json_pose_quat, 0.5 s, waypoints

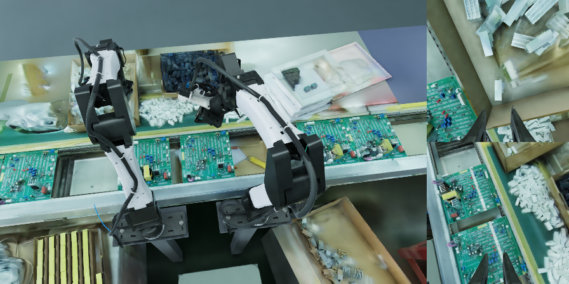R 268 -14 425, 22 58 -78, 94 -35 0, 14. L 406 239 336, 5 12 -99, 95 -31 1, 26. Camera -202 3 1106, 49 -7 -87, -12 -99 1
{"right": {"position": [0.268, -0.014, 0.425], "rotation": [0.188, -0.776, -0.537, -0.272], "gripper": 0.014}, "left": {"position": [0.406, 0.239, 0.336], "rotation": [0.034, -0.808, -0.585, -0.053], "gripper": 0.026}}

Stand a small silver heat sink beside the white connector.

{"right": {"position": [0.268, -0.012, 0.423], "rotation": [0.196, -0.772, -0.541, -0.271]}, "left": {"position": [0.404, 0.238, 0.325], "rotation": [0.037, -0.808, -0.586, -0.042]}}
